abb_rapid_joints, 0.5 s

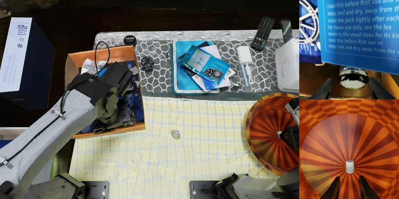R joints -59 91 57 -52 -11 -69, 171 -454 56, 20 3 -98, 17 -99 0, 32. L joints -30 84 61 -67 0 -47, 210 109 98, 0 0 -100, 29 -96 0, 59. Camera 52 -2 719, 35 0 -94, -1 -100 0
T_ROB_R: MoveAbsJ [-59.2,91.0,57.0,-51.6,-10.9,-68.5], vmax, fine, tool0;
T_ROB_R: g_MoveTo 32.3;
T_ROB_L: MoveAbsJ [-30.2,84.4,61.3,-67.0,-0.2,-47.0], vmax, fine, tool0;
T_ROB_L: g_MoveTo 58.9;

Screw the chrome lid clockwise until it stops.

T_ROB_R: g_MoveTo 31.7;
T_ROB_L: MoveAbsJ [-30.1,85.0,61.3,-67.0,-0.2,-47.7], vmax, fine, tool0;
T_ROB_L: g_MoveTo 53.9;
